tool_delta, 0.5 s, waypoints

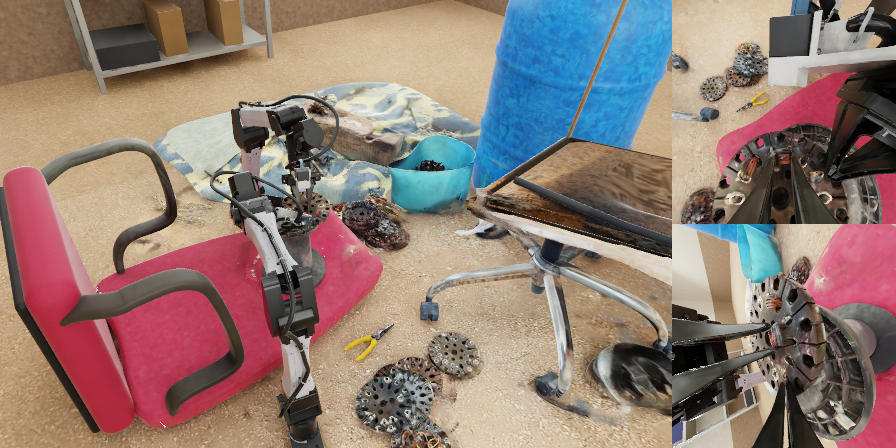R -135 785 1009, 37 55 75, -13 83 -54, 0. L -81 771 1017, 11 75 -65, -99 1 -16, 15. Camera 1112, 0 63 78, 100 0 0

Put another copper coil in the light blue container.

R501515511496502496500 L509499495501503501485
